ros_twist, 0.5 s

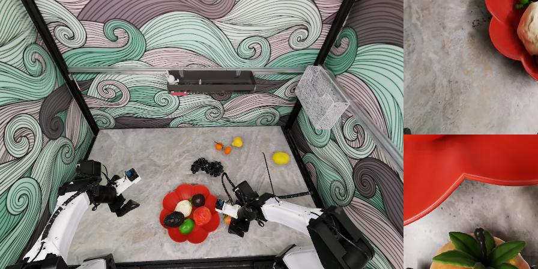R 187 -152 19, 11 31 -95, 92 -39 -1, 85. L 247 247 152, 35 -50 -79, -83 -55 -1, 93. Camera -124 9 886, 68 -4 -73, -4 -100 2

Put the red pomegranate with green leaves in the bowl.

right_twist: {linear: {x: 0.001, y: -0.002, z: 0.007}, angular: {x: 0.01, y: -0.02, z: 0.00}}
right_gripper: {position: 0.011}
left_twist: {linear: {x: 0.000, y: 0.000, z: 0.000}, angular: {x: 0.00, y: 0.00, z: 0.00}}
left_gripper: {position: 0.094}
